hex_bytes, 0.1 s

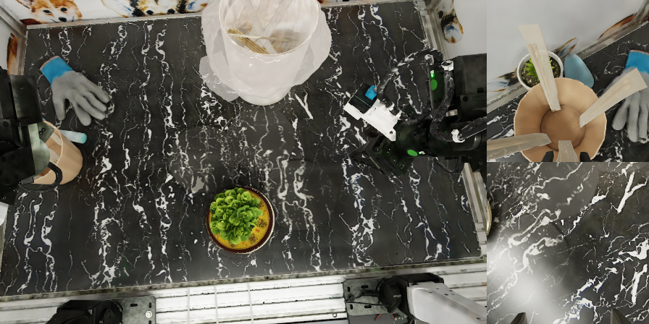R 217 549 171, -42 89 20, 58 9 81, 54. L -402 498 169, -66 66 36, 49 1 87, 19. Camera 746, -1 97 24, 100 1 0

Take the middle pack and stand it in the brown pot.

80080080080080080065C7C67FD82880680380DFFF
